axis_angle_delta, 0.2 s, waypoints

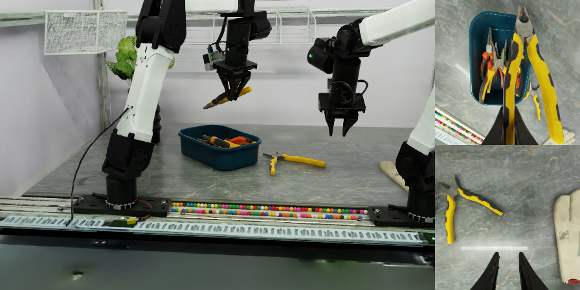R 238 -170 118, 39 -2 -92, -1 -100 1, 27. L 324 94 185, 19 10 -98, 72 -69 7, 12. Camera -854 29 394, 96 8 -28, 9 -100 0

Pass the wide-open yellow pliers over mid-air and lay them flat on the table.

right position: 0.0 0.0 0.0; gripper: 2.8
left position: 0.5 -0.1 0.3; rotation: 0.07 -1.00 0.04 2.1; gripper: 0.0
